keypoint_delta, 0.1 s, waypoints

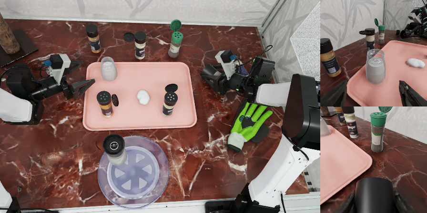R 245 666 473, -70 40 58, 64 -1 77, 53. L -183 635 424, 82 9 57, 57 0 -82, 78. Camera 711, 9 89 44, 100 -10 0

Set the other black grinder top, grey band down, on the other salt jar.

R499503499525494534472494470 L500501500502499496498498504
